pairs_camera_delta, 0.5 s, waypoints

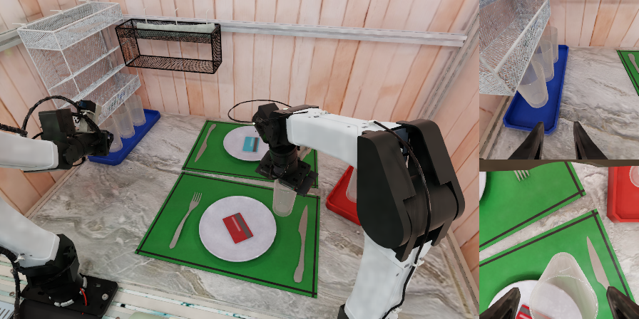R 124 62 706, 19 51 84, 80 41 -43, 91. L -403 -67 811, 8 -27 96, 100 8 -6, 30. Camera 627, 0 -75 -67

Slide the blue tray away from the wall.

R: position x=-1 y=-44 z=-58 rotation rx=+0.8 ry=-0.3 rz=+0.0 grip=+1 | L: position x=-14 y=+25 z=+44 rotation rx=-15.2 ry=+5.1 rz=+6.8 grip=-1
